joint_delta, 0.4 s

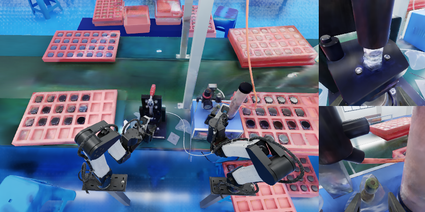R joints 30 80 17 50 47 18, 341 -257 149, 94 -30 -16, -33 -94 -14, 38. L joints -40 98 9 72 -9 -3, 287 103 74, 82 -49 -28, -51 -86 2, 62. Camera -196 35 978, 56 2 -83, 3 -100 0

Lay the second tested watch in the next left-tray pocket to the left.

R456574523596451466499 L485610521564467491501
